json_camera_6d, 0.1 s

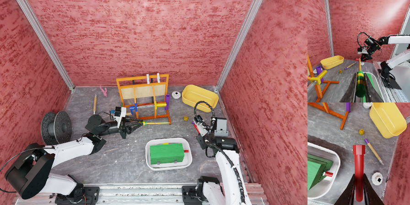R 251 172 797, -4 7 100, 89 -45 6, 17. L -61 91 701, 98 -18 -2, 11 70 -71, 16. Camera 883, 0 -63 -77
{"right": {"position": [0.251, 0.172, 0.797], "rotation": [-0.455, -0.889, 0.049, 0.890, -0.452, 0.065], "gripper": 0.017}, "left": {"position": [-0.061, 0.091, 0.701], "rotation": [-0.142, -0.694, -0.706, 0.112, 0.697, -0.708], "gripper": 0.016}}

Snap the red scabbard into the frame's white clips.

{"right": {"position": [0.211, 0.127, 0.775], "rotation": [-0.795, -0.576, -0.190, 0.582, -0.812, 0.028], "gripper": 0.003}, "left": {"position": [-0.059, 0.095, 0.711], "rotation": [-0.129, -0.707, -0.695, 0.120, 0.684, -0.719], "gripper": 0.000}}
